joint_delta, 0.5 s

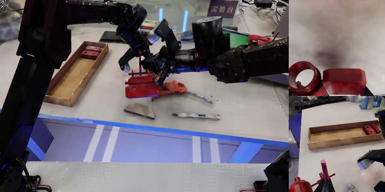R joints 35 81 41 18 -31 -13, 283 3 169, 35 88 -32, 93 -37 0, 4. L joints -29 137 118 -49 21 -141, 447 -24 42, 9 -48 -87, 95 29 -6, 68. Camera -143 -15 491, 69 3 -73, 2 -100 -2

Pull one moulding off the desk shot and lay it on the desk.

R500500499500500500496 L500510471545503494459
